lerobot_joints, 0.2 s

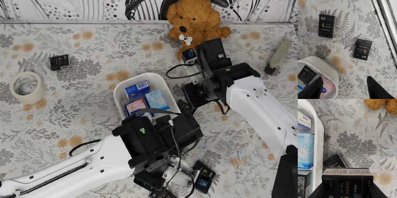R joints 18 110 84 -43 -2 -8, 420 -159 98, 35 15 -93, 45 -89 3, 56. L joints -60 113 101 -69 8 57, 192 -65 137, -1 -20 -98, -89 45 -8, 70. Camera 52 -39 808, 44 2 -90, 2 -100 -1
{"right_j1.pos": 18.2, "right_j2.pos": 109.8, "right_j3.pos": 84.1, "right_j4.pos": -42.7, "right_j5.pos": -1.9, "right_j6.pos": -8.3, "right_grip.pos": 61, "left_j1.pos": -59.5, "left_j2.pos": 112.6, "left_j3.pos": 101.3, "left_j4.pos": -68.6, "left_j5.pos": 7.7, "left_j6.pos": 56.8, "left_grip.pos": 78}

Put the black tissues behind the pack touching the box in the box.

{"right_j1.pos": 25.2, "right_j2.pos": 104.0, "right_j3.pos": 84.5, "right_j4.pos": -45.4, "right_j5.pos": 2.4, "right_j6.pos": 2.7, "right_grip.pos": 45, "left_j1.pos": -63.1, "left_j2.pos": 112.7, "left_j3.pos": 90.5, "left_j4.pos": -62.2, "left_j5.pos": 9.8, "left_j6.pos": 65.7, "left_grip.pos": 79}
